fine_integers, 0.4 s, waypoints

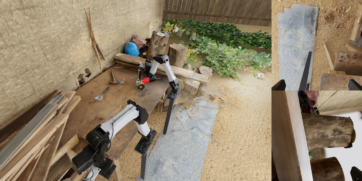R 430 -537 152, 39 -91 11, -15 5 99, 94. L 68 678 208, -1 13 -99, 100 10 0, 91. Camera -208 813 929, 40 -66 -63, -86 -51 0
42958,-53697,15236,14625,2131,4263,9355,6773,67792,20757,-20475,-22528,-1351,9148

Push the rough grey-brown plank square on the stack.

42178,-50048,9982,16822,5442,3990,9450,6773,67792,20757,-20476,-22508,-1346,9252
